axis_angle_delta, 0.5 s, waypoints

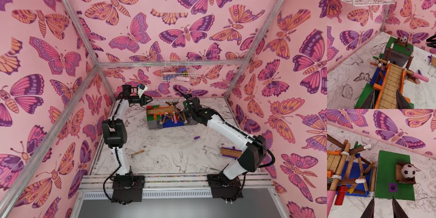R 405 -111 250, 79 -1 -61, 18 -95 25, 25. L 496 164 259, 30 -91 -29, -90 -37 24, 29. Camera -121 73 886, 64 0 -77, -2 -100 -1

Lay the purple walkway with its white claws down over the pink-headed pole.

right position: -6.2 -18.1 -8.2; rotation: -0.21 0.94 -0.28 23.8; gripper: 3.0
left position: 0.0 0.0 0.0; rotation: -0.92 -0.32 -0.21 0.1; gripper: 3.0
